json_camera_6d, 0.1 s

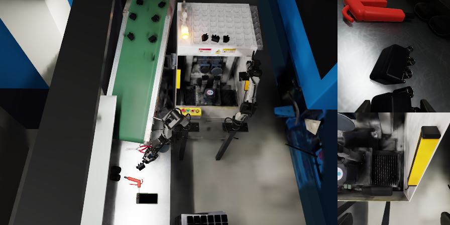R 594 -268 2004, 0 -1 100, 100 -1 0, 94. L -175 365 1995, -65 75 13, -75 -66 0, 53. Camera 1954, 1 -47 -88
{"right": {"position": [0.594, -0.268, 2.004], "rotation": [-0.013, -1.000, -0.005, 1.000, -0.013, 0.000], "gripper": 0.094}, "left": {"position": [-0.175, 0.365, 1.995], "rotation": [-0.085, 0.097, -0.992, -0.753, -0.658, 0.001], "gripper": 0.053}}

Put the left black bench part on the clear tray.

{"right": {"position": [0.594, -0.268, 2.004], "rotation": [-0.013, -1.000, -0.006, 1.000, -0.013, 0.000], "gripper": 0.094}, "left": {"position": [-0.160, 0.346, 1.987], "rotation": [-0.089, 0.095, -0.991, -0.751, -0.660, 0.004], "gripper": 0.040}}
